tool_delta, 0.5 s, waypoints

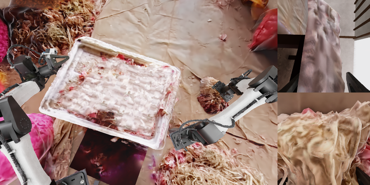R 621 916 246, 17 97 14, 64 0 -77, 94. L -332 642 327, 88 6 47, 5 -100 5, 76. Camera 1015, 4 97 25, 100 -4 0

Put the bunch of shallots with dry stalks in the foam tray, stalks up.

R500499500500500500458 L503499500501502501512
